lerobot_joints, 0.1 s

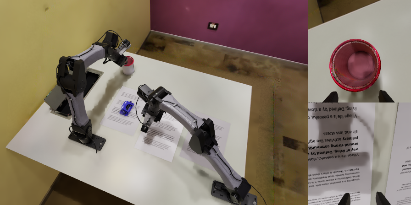R joints 66 149 150 -81 -2 -112, 208 100 69, 2 16 -99, 3 99 16, 34. L joints 3 108 88 -34 7 22, 496 396 138, 59 -9 -81, -33 -94 -14, 52. Camera -208 -71 916, 51 19 -84, 35 -94 1
{"right_j1.pos": 66.2, "right_j2.pos": 148.8, "right_j3.pos": 150.0, "right_j4.pos": -81.2, "right_j5.pos": -1.9, "right_j6.pos": -112.3, "right_grip.pos": 37, "left_j1.pos": 2.9, "left_j2.pos": 107.8, "left_j3.pos": 88.3, "left_j4.pos": -33.8, "left_j5.pos": 7.1, "left_j6.pos": 21.8, "left_grip.pos": 56}

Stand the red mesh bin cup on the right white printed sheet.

{"right_j1.pos": 65.9, "right_j2.pos": 145.4, "right_j3.pos": 148.6, "right_j4.pos": -81.9, "right_j5.pos": -3.7, "right_j6.pos": -112.2, "right_grip.pos": 39, "left_j1.pos": 1.7, "left_j2.pos": 109.0, "left_j3.pos": 89.4, "left_j4.pos": -29.3, "left_j5.pos": 10.2, "left_j6.pos": 19.7, "left_grip.pos": 56}
